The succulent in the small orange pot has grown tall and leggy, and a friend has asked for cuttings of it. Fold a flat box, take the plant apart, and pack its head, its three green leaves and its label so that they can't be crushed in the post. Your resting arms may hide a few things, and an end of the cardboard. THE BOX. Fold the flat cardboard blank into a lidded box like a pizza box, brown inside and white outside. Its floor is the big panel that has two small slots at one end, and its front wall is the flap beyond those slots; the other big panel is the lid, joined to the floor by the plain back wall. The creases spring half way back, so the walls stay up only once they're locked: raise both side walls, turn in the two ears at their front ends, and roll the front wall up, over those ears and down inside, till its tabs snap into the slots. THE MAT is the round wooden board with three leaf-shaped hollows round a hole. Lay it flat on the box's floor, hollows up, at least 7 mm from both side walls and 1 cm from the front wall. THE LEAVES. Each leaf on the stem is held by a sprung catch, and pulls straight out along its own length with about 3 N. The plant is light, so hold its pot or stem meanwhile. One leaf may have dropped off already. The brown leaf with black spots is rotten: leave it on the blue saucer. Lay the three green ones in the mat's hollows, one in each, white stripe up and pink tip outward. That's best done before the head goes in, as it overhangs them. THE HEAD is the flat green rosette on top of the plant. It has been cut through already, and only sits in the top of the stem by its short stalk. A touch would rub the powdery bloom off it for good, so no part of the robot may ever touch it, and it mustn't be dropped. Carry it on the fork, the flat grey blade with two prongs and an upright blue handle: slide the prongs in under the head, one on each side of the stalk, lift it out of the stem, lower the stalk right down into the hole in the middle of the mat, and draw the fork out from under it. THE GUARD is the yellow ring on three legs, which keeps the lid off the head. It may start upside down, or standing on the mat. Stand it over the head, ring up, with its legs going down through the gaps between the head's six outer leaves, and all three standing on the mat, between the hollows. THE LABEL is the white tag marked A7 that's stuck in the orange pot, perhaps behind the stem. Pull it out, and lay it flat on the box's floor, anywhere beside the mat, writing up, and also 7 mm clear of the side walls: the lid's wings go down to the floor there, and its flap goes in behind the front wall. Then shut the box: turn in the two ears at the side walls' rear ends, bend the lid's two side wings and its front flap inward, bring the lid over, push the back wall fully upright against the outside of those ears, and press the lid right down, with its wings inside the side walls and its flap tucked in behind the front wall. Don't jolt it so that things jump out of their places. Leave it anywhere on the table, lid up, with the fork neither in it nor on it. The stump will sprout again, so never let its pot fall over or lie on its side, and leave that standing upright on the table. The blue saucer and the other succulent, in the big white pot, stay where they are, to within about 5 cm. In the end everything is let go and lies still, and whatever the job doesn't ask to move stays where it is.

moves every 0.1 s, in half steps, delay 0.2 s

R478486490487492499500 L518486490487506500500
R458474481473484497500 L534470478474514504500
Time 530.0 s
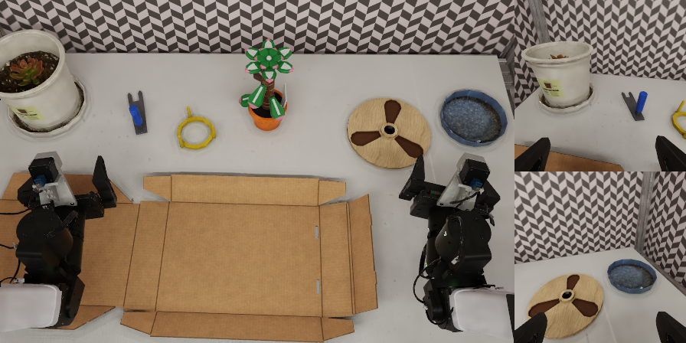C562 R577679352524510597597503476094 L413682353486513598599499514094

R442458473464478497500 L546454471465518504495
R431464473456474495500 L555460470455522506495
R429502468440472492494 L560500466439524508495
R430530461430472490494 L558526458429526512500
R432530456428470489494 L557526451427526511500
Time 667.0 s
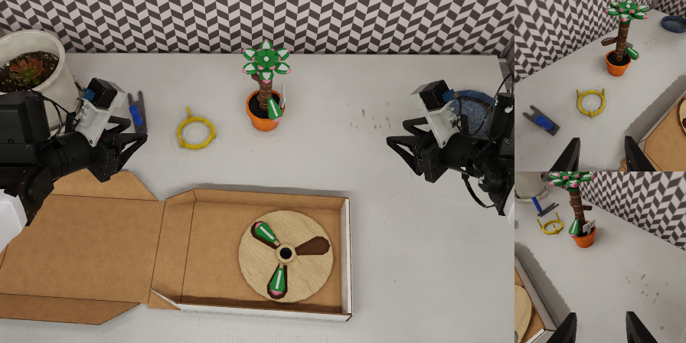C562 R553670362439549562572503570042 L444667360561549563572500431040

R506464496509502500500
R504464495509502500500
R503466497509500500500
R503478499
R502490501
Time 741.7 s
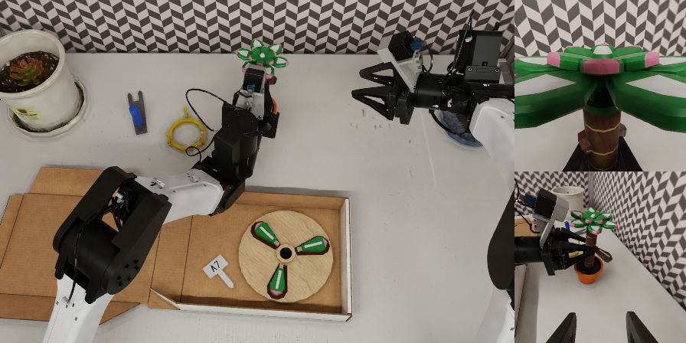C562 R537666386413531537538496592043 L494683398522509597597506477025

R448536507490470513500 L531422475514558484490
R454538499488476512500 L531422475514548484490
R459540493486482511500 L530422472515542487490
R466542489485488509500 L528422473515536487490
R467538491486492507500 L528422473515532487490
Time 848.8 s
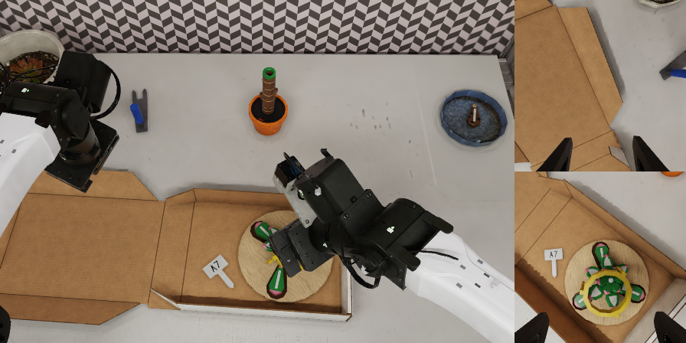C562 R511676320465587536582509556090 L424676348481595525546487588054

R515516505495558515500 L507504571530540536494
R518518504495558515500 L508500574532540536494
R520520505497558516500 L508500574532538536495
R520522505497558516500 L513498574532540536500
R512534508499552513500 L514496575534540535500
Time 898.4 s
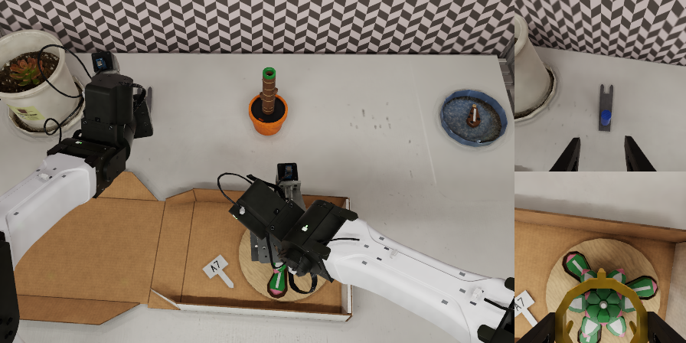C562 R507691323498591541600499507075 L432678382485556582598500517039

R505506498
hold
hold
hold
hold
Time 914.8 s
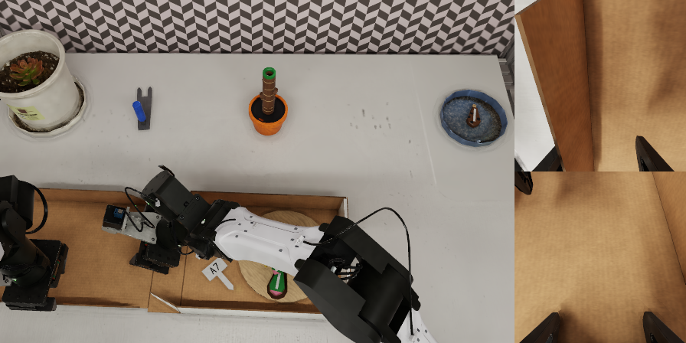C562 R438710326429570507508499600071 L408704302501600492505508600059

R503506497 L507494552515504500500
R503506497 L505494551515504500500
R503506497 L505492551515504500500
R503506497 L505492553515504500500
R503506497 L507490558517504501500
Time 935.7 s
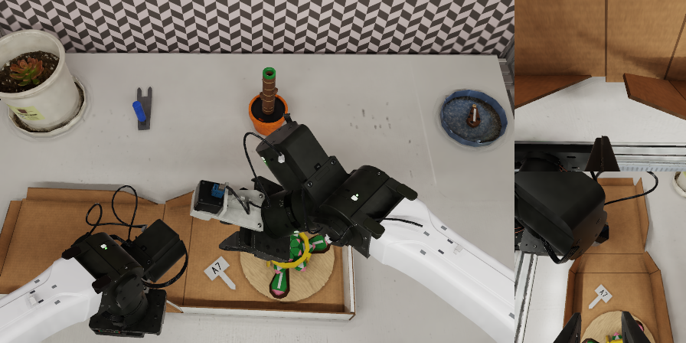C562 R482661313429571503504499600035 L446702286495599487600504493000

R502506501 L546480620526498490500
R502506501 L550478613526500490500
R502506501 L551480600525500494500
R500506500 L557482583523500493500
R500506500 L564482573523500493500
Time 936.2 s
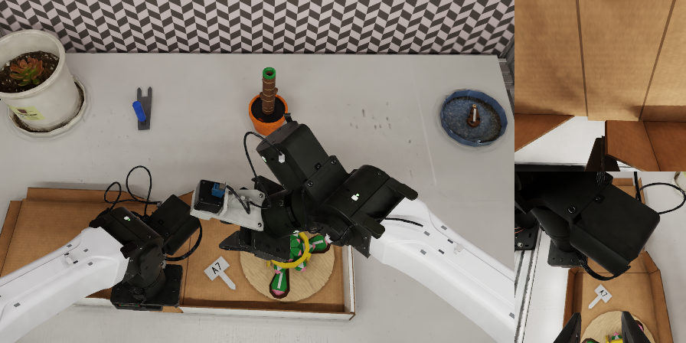C562 R482661314429571504504499600035 L452705298497599489600503496000

R501506498 L550482560522498495500
R501506498 L536480552522498495500
R501504498 L514452550522496495500
L501424551522496495500
L495406550522496495500
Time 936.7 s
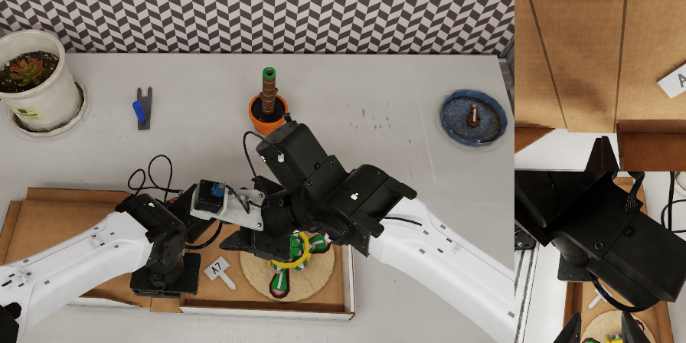C562 R483661314430571503504499600035 L458705302497599489600503494000

L484400563522496495500
L474404576520498496500
L477426571518500499500
L481454581515502500500
L483480591513504501500
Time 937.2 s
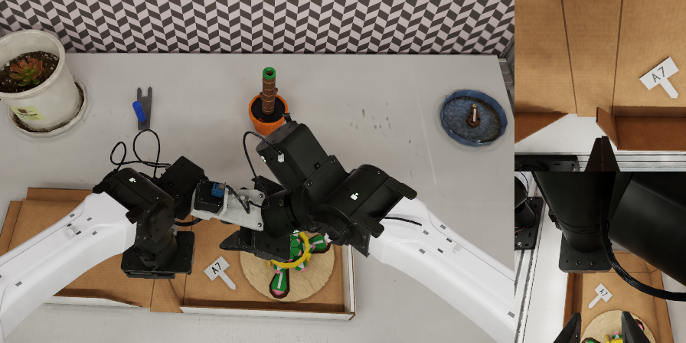C562 R483661314430571503504499600035 L457692308500600493600500497000

L483490604513502501500
L485488616517502501500
L487482619518504499500
L489482616520504500500
L484484618518504499500
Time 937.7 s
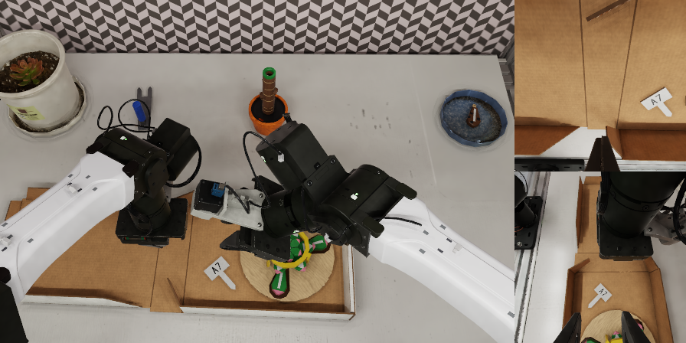C562 R483662314430571504504499600035 L454691321500600490600500498000

L483486615517504501500
L482484613517504501500
L485484586517502501500
L484482574516502503500
L485482568516502503500
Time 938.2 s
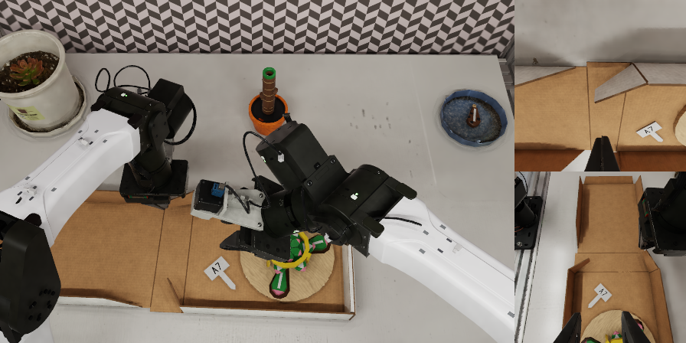C562 R483662314430571504504499600035 L453692338501600492600499497000

L485482577516502503500
L483484571516500503500
L482484564516500503500
L482484558516500503500
L483482556516500503500
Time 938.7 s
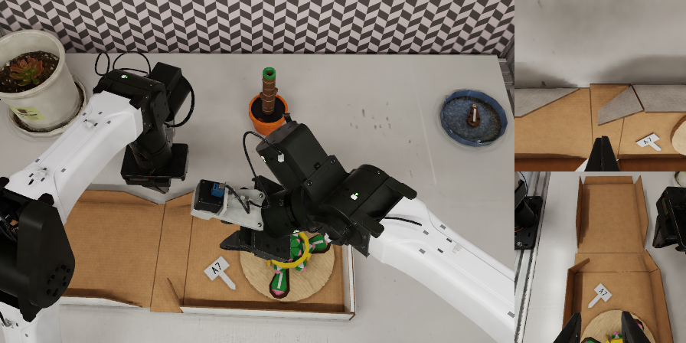C562 R483662314430571504504499600035 L452692345501600492600498496000

L483482556516500503500
L485482552516500503500
L486488546516500503500
L485492542516500503500
L486490540516498503500
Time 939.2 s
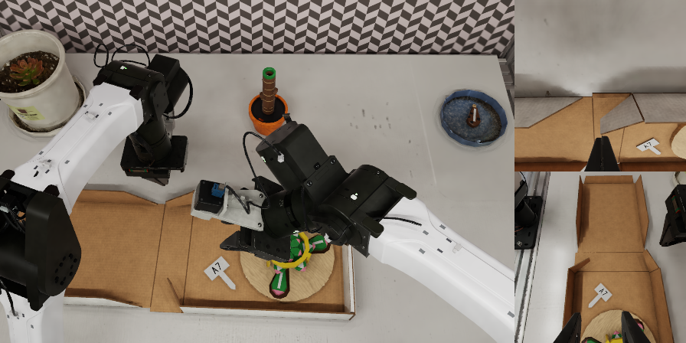C562 R483662314430571504504499600035 L452692349501600492600498496000

L486490540516498503500
L486490540516498503500
L486490540516498503500
L486488540516498503500
L486488540516498503500
L487488538516498503500
L493490530514500502500
L497494516508500501500
L501496507
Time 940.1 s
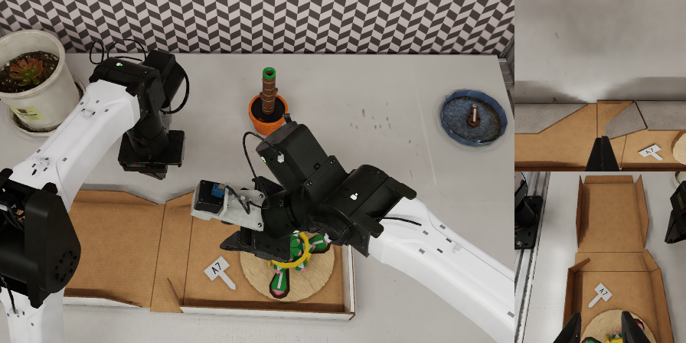C562 R483662314430571504504499600035 L450692352501600496600499497000

L501496503
L502496501
hold
hold
hold
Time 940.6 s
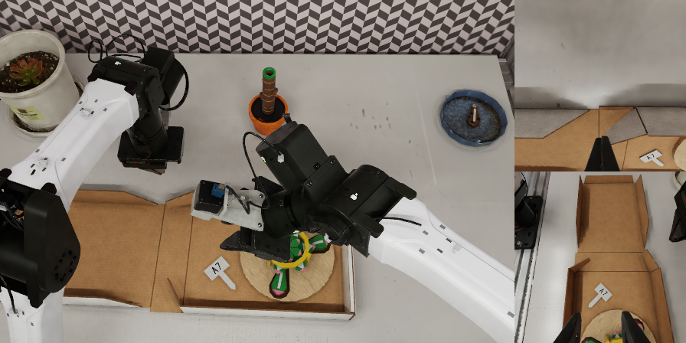C562 R483662314430571504504499600035 L450692354500600499600500497000

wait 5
L502524495
L503548493
L502570490
L503578493
L512550483
L520526470507500499500
L528504453508500497500
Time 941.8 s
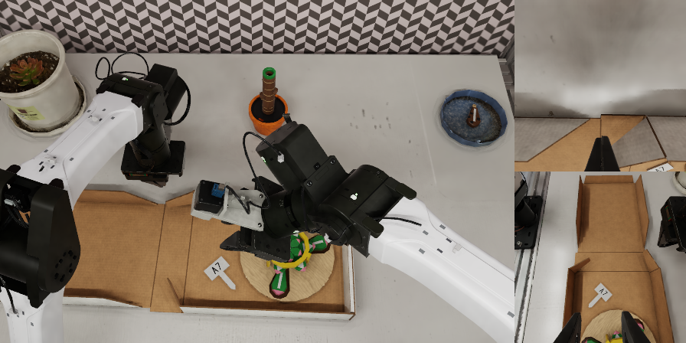C562 R483662314430571504504499600035 L449701351499600495600501496000

L532482449511500496500
L538474456513496495500
L540478461511496496500
L547488469506494496500
L551494475505494498500
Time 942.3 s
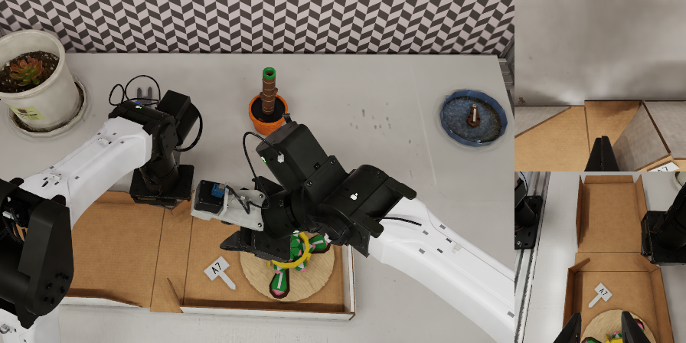C562 R483662314430571504504499600035 L454704341499600496600501494000

L535494485505494498500
L519494491503494499500
L497466497503494499500
L484436497503494499500
L484434497
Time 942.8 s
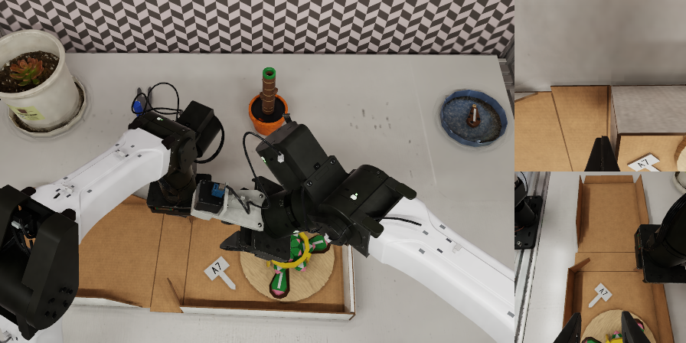C562 R483662314430571504504499600035 L461704338499600497600501494000

L477416496
L470408493
L473424492
L453432487507500499500
L434442481511500501500
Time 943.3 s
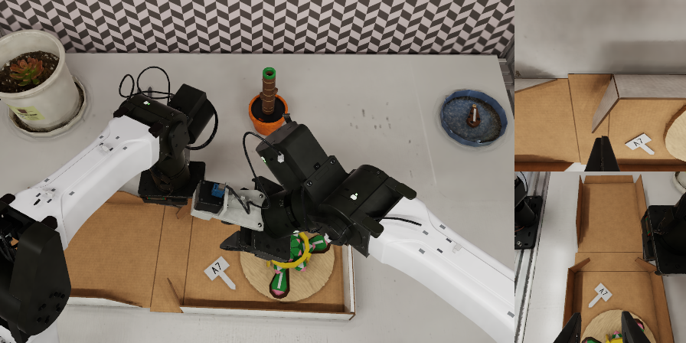C562 R483662314430571504504499600035 L459692339500600498600500496000

L416442482517500501500
L434458485514500502500
L436462491516502503500
L435466493517504501500
L423462491519504502500
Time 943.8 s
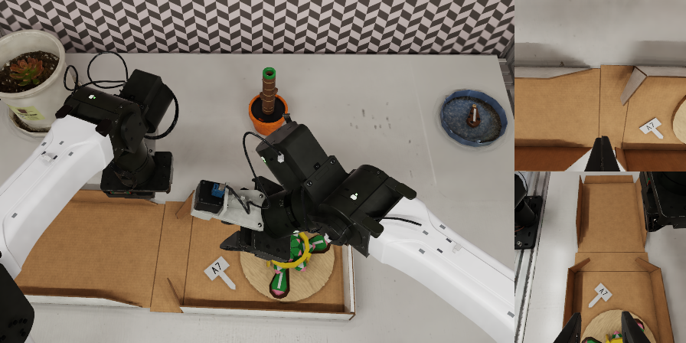C562 R483662314430571504504499600035 L448682338501600506600499498000

L439464499517502501500
R475510493 L443460500522504501500
R448518483500500496500 L439464499522506501500
R427528478501500494500 L426458495523506502500
R441518484 L441464499520504500500
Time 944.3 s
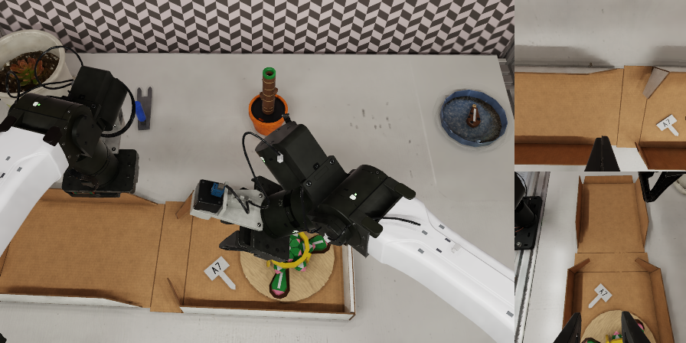C562 R482663313430572503504500600035 L436675336501599514600500498000

R440502492505504498500 L446464497520506500500
R433490498508506501500 L445470495520506500500
R416494492508506501500 L432464491522506499500
R408506480507502499500 L423460480528504497500
R413512484503504497500 L428464474530508496500
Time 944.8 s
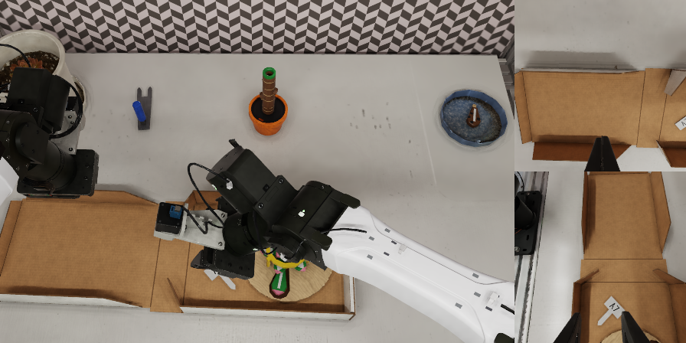C562 R470670308435576501503501600035 L422669335499597524600501499000

R415508488505506498500 L433472468528510497500
R415506490505506498500 L438476467529510498500
R414506485505506498500 L441480466529512498500
R413510484505504498500 L441482465530512496500
R443506490503504497500 L466484482525514498500
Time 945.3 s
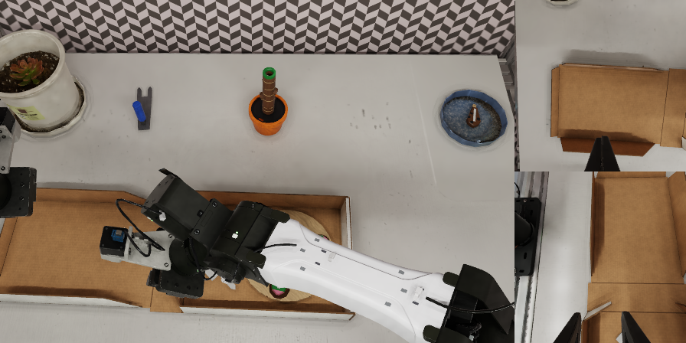C562 R453676303438578501503501600035 L404663327498593537600501502000

R453516496 L468484483527516499500
R458524501 L464484482527516499500
R451530502 L450484471529512498500
R457524498 L464482482527512499500
R461516500 L481484489524518500500
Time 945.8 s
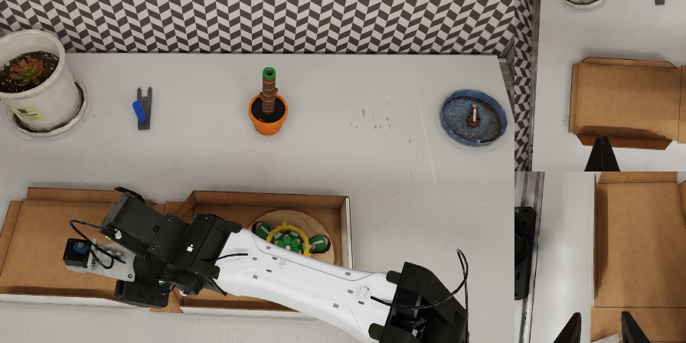C562 R442681301440580502504500600035 L392661319499588547600500503000

R462504502506502505500 L485486493522518499500
R460498506506502507500 L484488491522514499500
R463502503506500507500 L487490490520512500500
R469502501504500506500 L496492494518512499500
R473500501505500504500 L499492497516512499500
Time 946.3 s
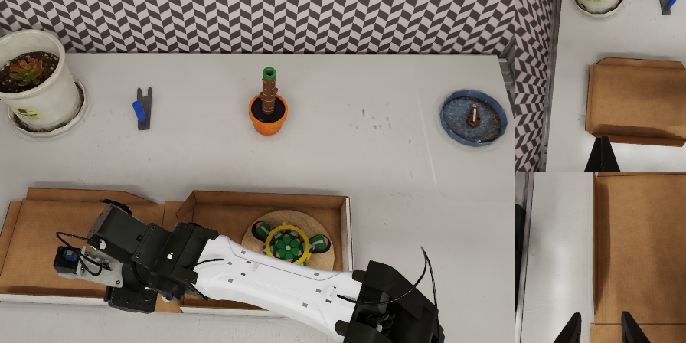C562 R437688301441581502505501600035 L383659314499584555600500502000

R473496501504500506500 L501492498516510499500
R471494500506500507500 L501494498514510498500
R473496501504500506500 L499494497514508498500
R473498501505500504500 L499494497512508497500
R476494500505500504500 L503496503512508497500
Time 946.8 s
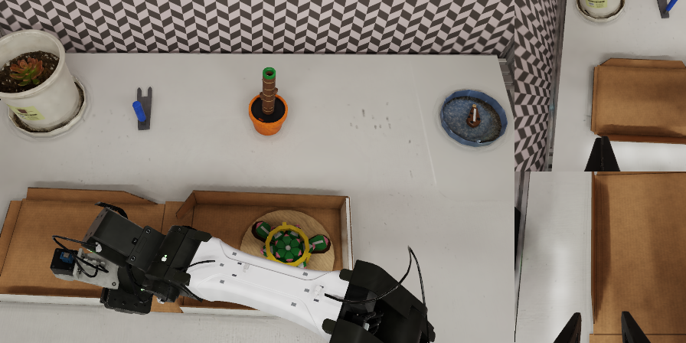C562 R435691301441581502505501600035 L380658311500581559600500500000

R480490500505500504500 L506496507510508498500
R483486499504498506500 L508496510510508498500
R482484501504498506500 L507496508510506498500
R483484499504498506500 L507496510508504497500
R485486500 L507496508508504497500
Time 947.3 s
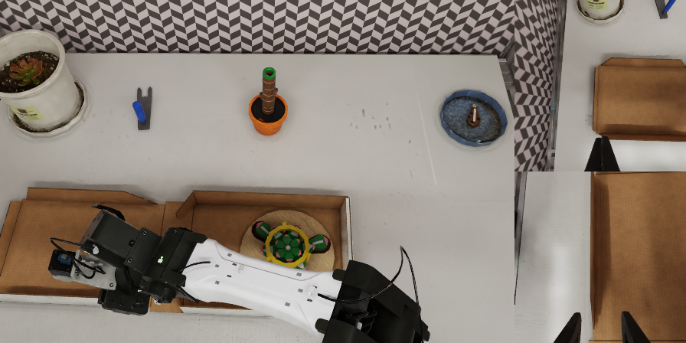C562 R434692301441581503505500600035 L380658310501580560600500498000

R492494499 L506498507507504499500
L504500506505502498500
hold
R502504501 L499498502
hold
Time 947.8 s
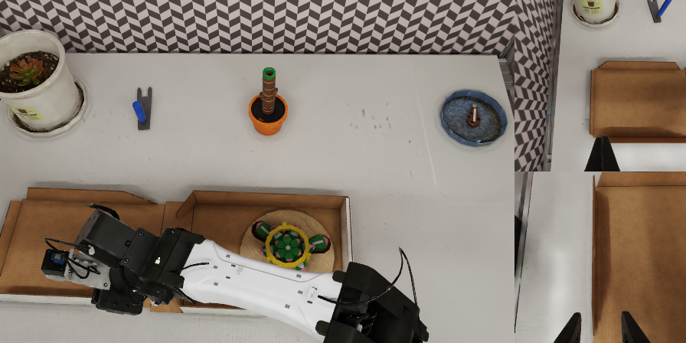C562 R432690301439579503504499600035 L381658311504578562600498496000

hold
hold
hold
hold
hold
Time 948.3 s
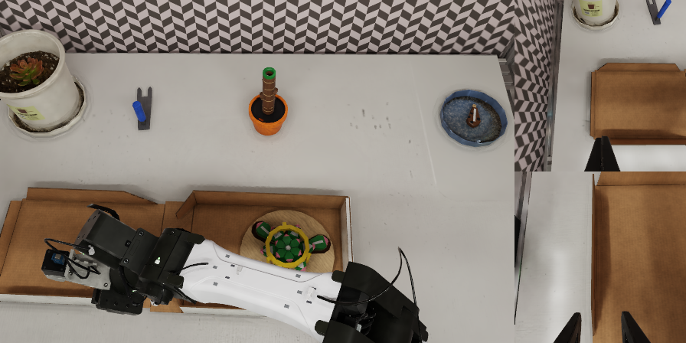C562 R432690301439579503504499600035 L381658311504577563600498496000

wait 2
R484520497
R470536493
R467540491
R466536489
R470520493
R468508498
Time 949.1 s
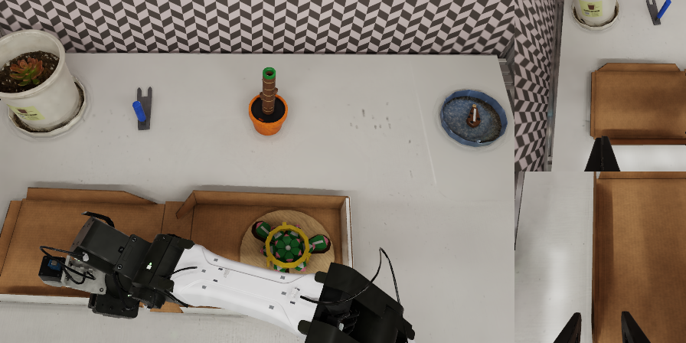C562 R429697300441580503503499600035 L381658311504577563600499496000

R471506500
R480504500
R483506499
R485506500
R482506501
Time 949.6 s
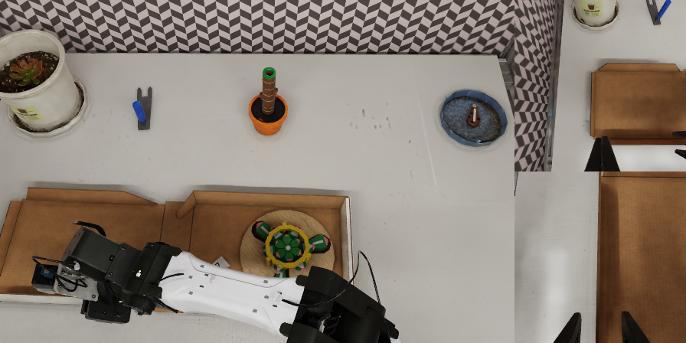C562 R425701300440580503502498600035 L381658311504577563600499496000

R482508501
R483508499
R487502499
R490498498
R492494499
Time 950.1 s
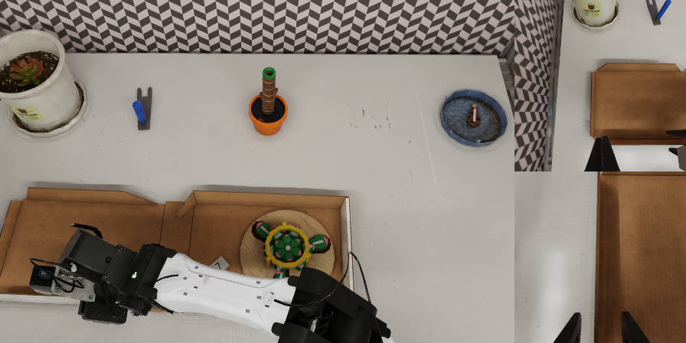C562 R423703300440580503503498600035 L381658311504577563600499496000

R492492499
R492494499
R494496499
R495496498
R498500499
hold
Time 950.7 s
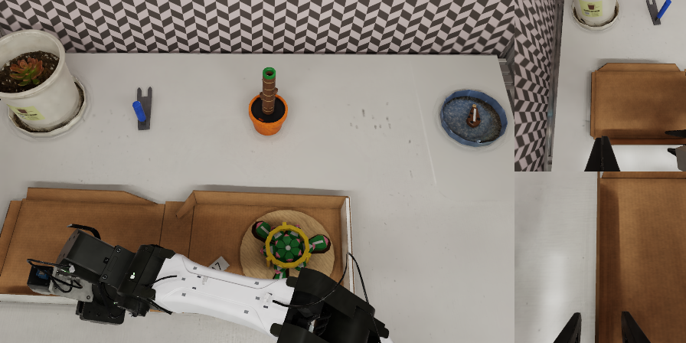C562 R422703300439579503503498600035 L381658311504577563600499496000

hold
hold
R500500500501500498466
R499500502501500498466
R500500500501500498487
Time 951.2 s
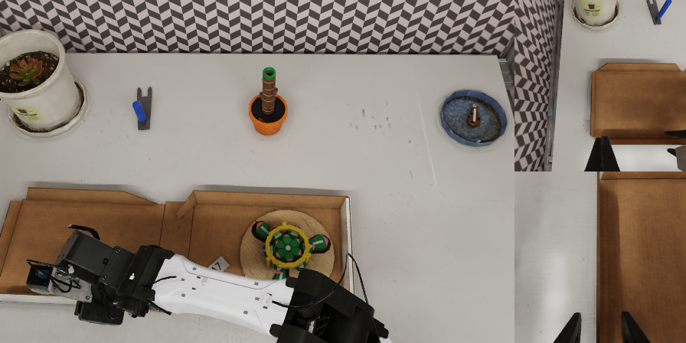C562 R422703300439579503504499600024 L381658311503577563600499496000

hold
R503500497
R503500497
R503500497
R503500497
R503502497
R503502497
hold
R503500497
R503500497
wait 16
R507494499499500511499 L492508494508500501500
R512486499501500522499 L484518486515500500500
R516478499501500531499 L477524483522502501500
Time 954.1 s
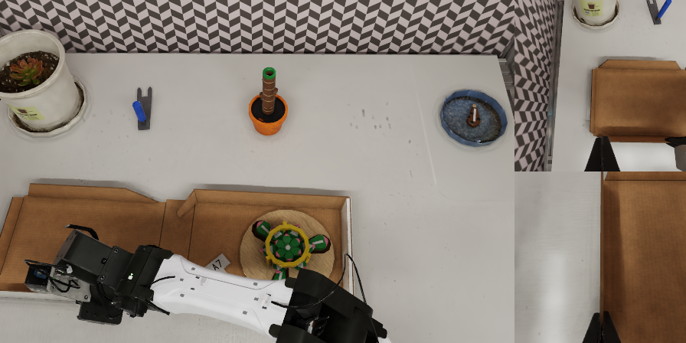C562 R422703300439579504504498600003 L380658311503578563600498497000

R509472504500502538499 L478518490529506504500
R500466513502504545499 L488504503525510507500
R500464515500504548499 L497490512521512507500
R502464514500504548499 L502480519516514507500
R504466515498502548499 L502480514513510506500
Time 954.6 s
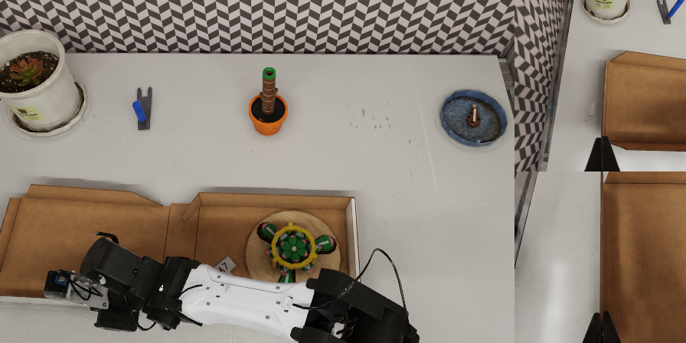C562 R426700297428569504503497600003 L376665306502573568600496502000

R504466515497502549499 L501484512511508505500
R507468514499502550499 L500486509509506504500
R508468510499502550499 L500488509507504503500
R512466512501504551499 L499490506505504502500
R516464514501504551499 L500494504
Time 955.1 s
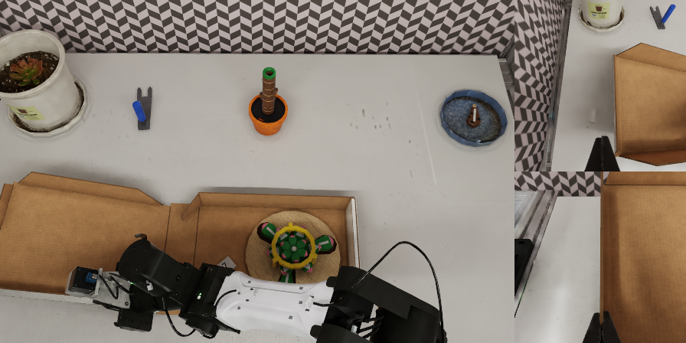C562 R429695297414551504503498600003 L377664307503570571600498498000

R518462513501504551499 L499496502
R522460514500504548499
R525456513500504548499
R529452513499504550499
R532446512500504553499
